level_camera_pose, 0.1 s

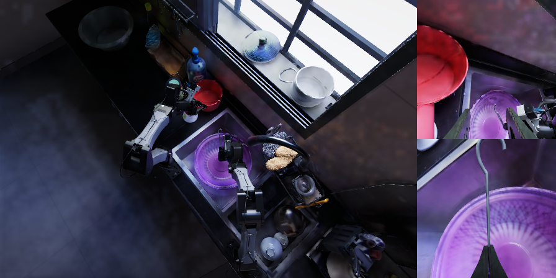R 70 1112 337, -40 68 61, 91 33 24, 3. L -32 903 504, 81 49 31, 55 -49 -67, 41. Camera 1101, 0 94 34, 100 0 0
R518778334460568561591533524003 L492726376581549531555451433041

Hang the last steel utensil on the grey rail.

R515769335458561567590537522000 L493727369582550529555449434042
